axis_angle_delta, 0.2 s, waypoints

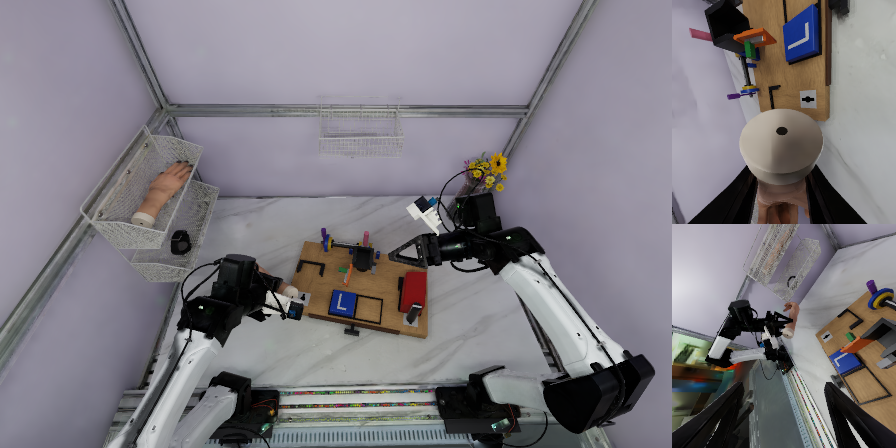R 239 -77 337, 5 94 -34, 56 -31 -77, 80. L 233 209 191, 57 -35 -74, -70 27 -66, 46. Camera -119 71 883, 63 -2 -77, -2 -100 1

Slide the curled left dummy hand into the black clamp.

right position: -0.4 3.9 3.8; rotation: 0.80 0.28 0.53 14.2; gripper: 8.0
left position: 1.8 -3.8 3.9; rotation: -0.33 -0.76 -0.56 18.6; gripper: 0.0
